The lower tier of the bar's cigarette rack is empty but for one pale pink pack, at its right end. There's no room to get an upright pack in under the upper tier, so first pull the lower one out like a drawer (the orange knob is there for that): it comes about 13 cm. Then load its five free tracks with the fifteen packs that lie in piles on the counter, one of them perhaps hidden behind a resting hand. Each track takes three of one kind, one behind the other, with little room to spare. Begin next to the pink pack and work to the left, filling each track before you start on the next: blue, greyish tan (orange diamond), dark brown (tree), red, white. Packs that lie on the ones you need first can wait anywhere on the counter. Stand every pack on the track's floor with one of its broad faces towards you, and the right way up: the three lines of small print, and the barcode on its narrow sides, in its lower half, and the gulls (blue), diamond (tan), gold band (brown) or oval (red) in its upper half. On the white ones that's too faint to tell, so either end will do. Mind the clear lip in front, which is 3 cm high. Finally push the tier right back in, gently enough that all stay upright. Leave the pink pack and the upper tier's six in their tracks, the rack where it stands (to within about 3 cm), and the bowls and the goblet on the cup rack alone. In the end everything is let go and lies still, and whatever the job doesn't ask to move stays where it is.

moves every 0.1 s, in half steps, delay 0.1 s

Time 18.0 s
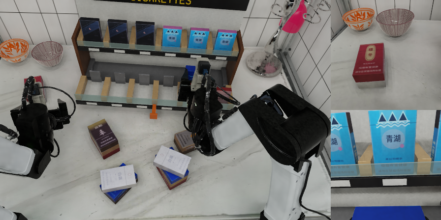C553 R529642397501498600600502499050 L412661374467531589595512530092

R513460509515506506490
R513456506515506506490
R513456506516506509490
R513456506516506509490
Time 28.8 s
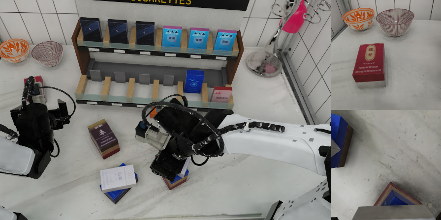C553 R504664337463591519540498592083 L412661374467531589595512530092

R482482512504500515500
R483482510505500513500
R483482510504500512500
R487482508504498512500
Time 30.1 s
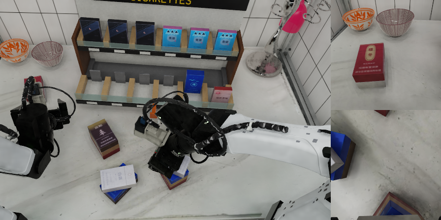C553 R502661339457588520540498591083 L412661374467531589595512530092

R502500501500500500460
R502500501500500500476
R501502498500500500493
R501502498500500500493
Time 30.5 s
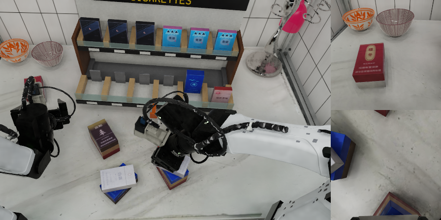C553 R502661339457588520540498591049 L412661374467531589595512530092

R501500498500500500494
R505500496498500496504
R510502492496500495490
R518488488495502494490
R526474484494502491504
R547456474496506495500
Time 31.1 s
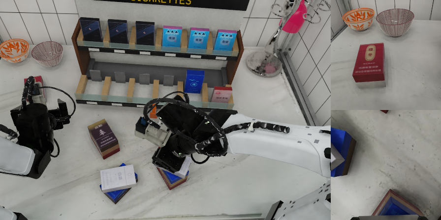C553 R503661338458589519540499592049 L412661374467531589595512530092

R562438470498510499500
R594446463502514504500
R624472454501516503500
R642522457498522499500
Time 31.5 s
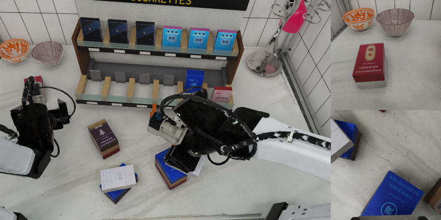C553 R512650334455586524544498590049 L412661374467531589595512530092

R636548468498524499500
R614574486503526499500
R593586499504528501500
R564592503503522499500
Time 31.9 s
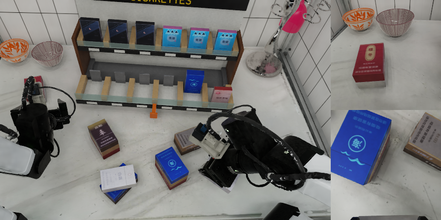C553 R535658329458584534559497580049 L412661374467531589595512530092

R542590507503518499500
R520572502500508500500
R511560498497502498500
R503536499
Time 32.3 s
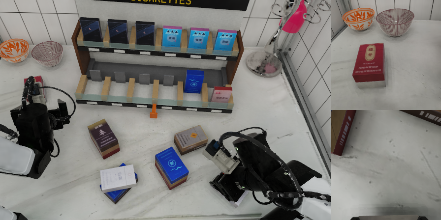C553 R544672327464586536567498574049 L412661374467531589595512530092

R500524500497498498500
R499512502
R498506503
R499504502
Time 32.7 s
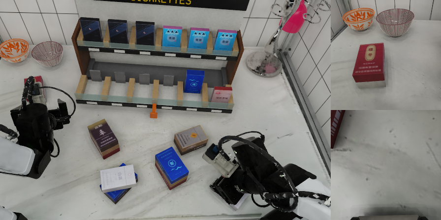C553 R545677326465587534567498574049 L412661374467531589595512530092

R499504502
R500504500
R500504500
R498504499
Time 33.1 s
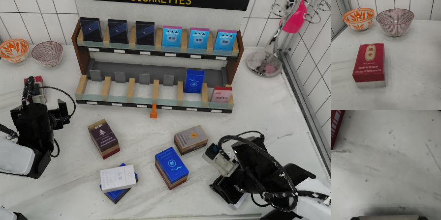C553 R545677326465587534567498574049 L412661374467531589595512530092

hold
hold
hold
hold
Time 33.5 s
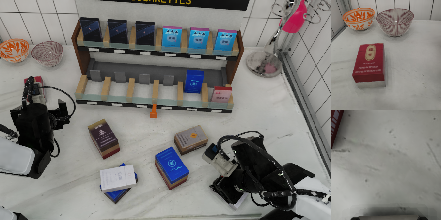C553 R545677327465587534567498574049 L412661374467531589595512530092

R501500498500500500536 L511516495491508499491
R501500498500500500536 L520530492481516499491
R501500498500500500522 L540540477466534496495
L559544463457550495500
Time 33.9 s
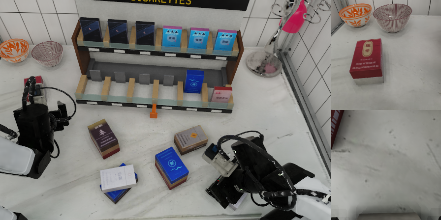C553 R545677327465587534567498574083 L412662373469533589595512529084

R506504492497500498500 L572522452454566493500
R511506484492500494500 L579514442451576493500
R515490479487502494500 L581504439449580496500
R519472476487502494500 L587492441452584499500
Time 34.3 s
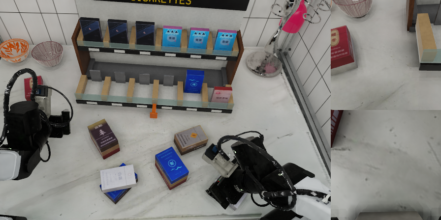C553 R545678326466588533567499574083 L421662368497549587599511497084

R524432500492510497500 L588494439451584505500
R530400523500520500500 L584498434448584508500
R549386546502536501500 L581498432449584514500
R566386555500546500500 L578496432450584516500
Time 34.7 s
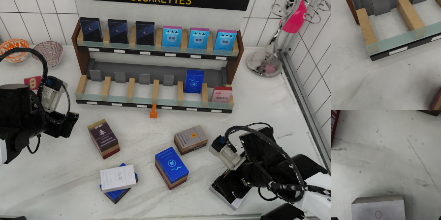C553 R549667328469588535573499568083 L431655365526565572590510459084

R583392560497556501500 L577502431451582522500
R587398560496560499500 L578502430451582525500
R587400560493560500500 L574500427455582530500
R587400560494562501500 L569496431457580534500
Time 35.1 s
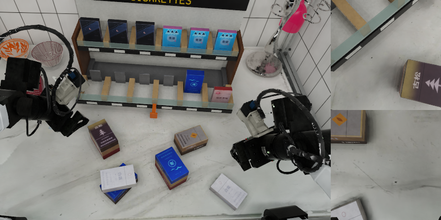C553 R562649340480587546591499542083 L442651362539580545567509426084

R584404561498558499500 L565496431462578537500
R577412553499554497500 L558498430466576542500
R558430540501540498500 L552502429470574547500
R544446531501530498500 L547500432475572551500
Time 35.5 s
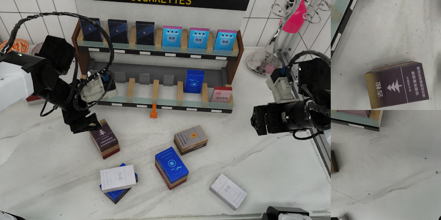C553 R573635350492586549598499518083 L454647359538590521536507407084

R528470512498518499500 L547502432480572554500
R517484500497512498500 L543502435486570556500
R511490495497508498500 L543502435492570558500
R508490496499506497500 L540502435496570558500
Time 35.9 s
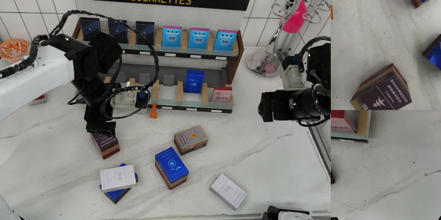C553 R577630354496586551600500508083 L468645354522597505496506400084

R508490498499506497500 L542500439502568557500
R508488498499506497500 L545500441507568556500
R507490500 L552498446511568554500
R506494499 L558498448515568552500
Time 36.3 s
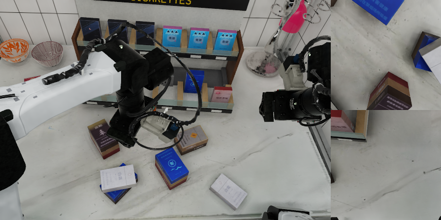C553 R577629354497586550600500506083 L485644346498600508454506412084

L572500452520568545500
L581502456523566540500
L578512461522556532500
L569524467518546527500
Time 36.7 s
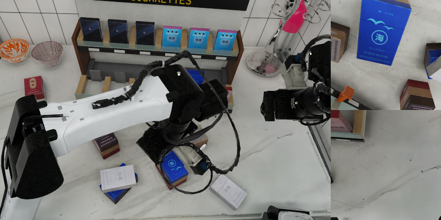C553 R578629353498587550600499505083 L506643337490597523424507435084

L532532478510530524500
L507534486504520522500
L489522495502510518500
L486512500501504516500
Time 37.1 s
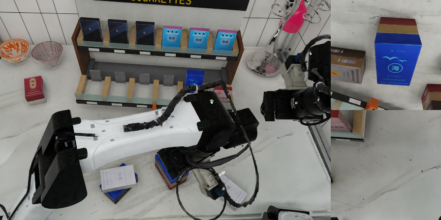C553 R578629353498587550600499505083 L515647332488594531414506449084

L483512500500502514500
L484512499498502513500
L483510496498502511500
L483508496498502511500
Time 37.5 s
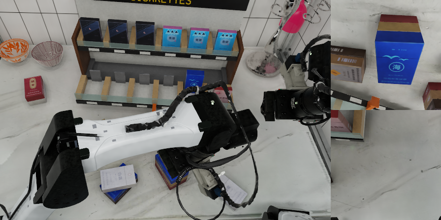C553 R578629353498587550600499505083 L515647333487594533414506450084

L483508496498502511500
L485508497498502511500
L488508496497500508500
L492504497
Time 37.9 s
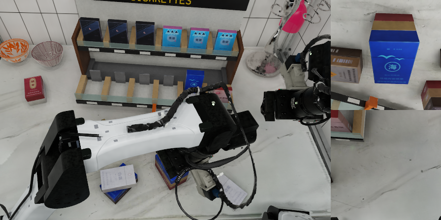C553 R578629353498587550600499505083 L514648333484593532413502451084

hold
hold
hold
hold
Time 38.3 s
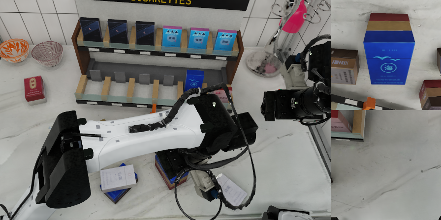C553 R578629353498587550600499505083 L514648333483593532413501451084

L508502503501500496500
L515506506503500492500
L521524505504500491500
L525542505505500486500
L518560502504500491500
L514566500504500491500
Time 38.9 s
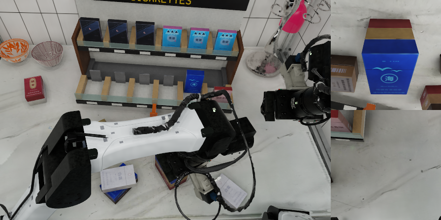C553 R578629353498587550600499505083 L513654333482593531413500451084

L512554501504500491500
L510546500503500492500
L512526501504500491500
L513514502503500492500
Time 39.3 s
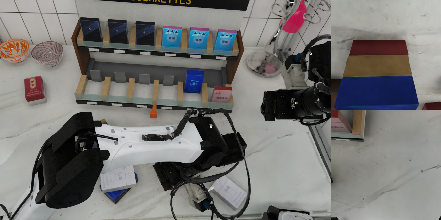C553 R578629353498587550600499505083 L512665332480593530413497451084

L513502502503500492500
L513496502503500492500
L512496501503500492500
L509496501502500494500
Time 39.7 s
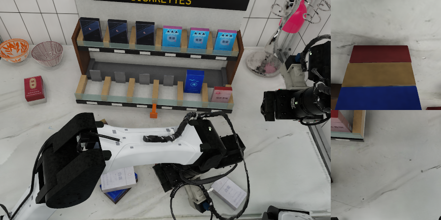C553 R578629353498587550600499505084 L512667332481593531413498451084

L509496501502500494500
L509494501502500494500
L507494500
L506494499
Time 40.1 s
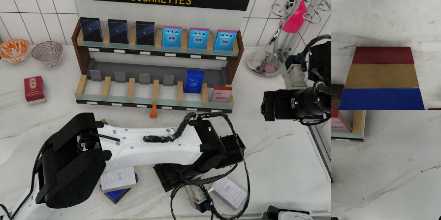C553 R578629353498587550600499505084 L512667332481593531413499451084

L506492499
L503492499
L503492499
L502492501
L502492501
L500492500
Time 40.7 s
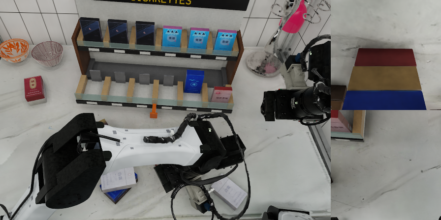C553 R578629353498587550600499505084 L513667332482593531413500451084

L500496500
hold
hold
hold
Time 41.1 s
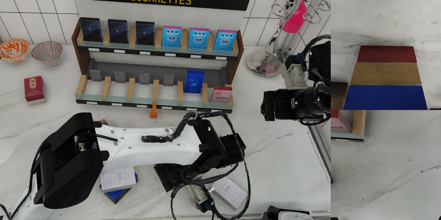C553 R578629353498587550600499505084 L513666332483593532413501451084

hold
L500502500500500500460
L500502500500500500460
L500502500500500500476
L500500500500500500492
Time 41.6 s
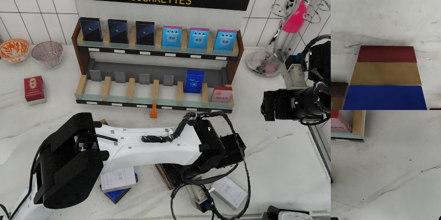C553 R578629353498587550600499505084 L513666332483593532413501451049

L500502500500500500493
L500502500500500500493
L495498497498498503490
L489494495
L486480493492492504490
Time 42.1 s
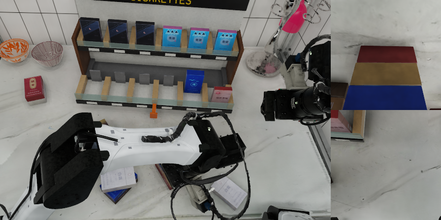C553 R578629353498587550600499505084 L513666332483593532413501451049

L481466492488484504490
L489448498479468495490
L501440506474454485490
L506448523470438477490
